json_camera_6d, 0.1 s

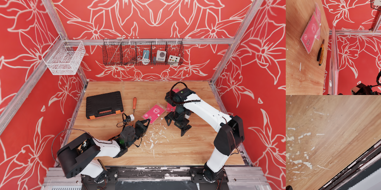R 189 196 771, -5 83 56, 65 45 -62, 93. L 33 160 818, 64 -50 59, 12 -69 -71, 8. Camera 875, -1 -64 -77
{"right": {"position": [0.189, 0.196, 0.771], "rotation": [0.762, -0.333, 0.556, 0.646, 0.452, -0.615], "gripper": 0.093}, "left": {"position": [0.033, 0.160, 0.818], "rotation": [-0.762, -0.522, 0.383, 0.119, -0.695, -0.709], "gripper": 0.008}}

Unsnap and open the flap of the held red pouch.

{"right": {"position": [0.175, 0.170, 0.780], "rotation": [0.746, -0.369, 0.555, 0.655, 0.554, -0.513], "gripper": 0.093}, "left": {"position": [0.053, 0.188, 0.812], "rotation": [-0.650, -0.603, 0.462, 0.165, -0.706, -0.689], "gripper": 0.000}}
